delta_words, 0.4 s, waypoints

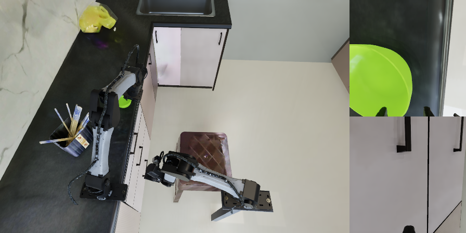R -182 1182 334, -63 72 29, 74 67 -6, 0. L -252 846 651, -34 93 15, 93 35 -8, 34. Camera 907, -1 84 54, 100 1 0

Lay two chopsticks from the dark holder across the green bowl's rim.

R right 34 up 24 away 20 tipaway 1 tipleft 1 L left 14 up 65 near 21 tipaway 2 open 1
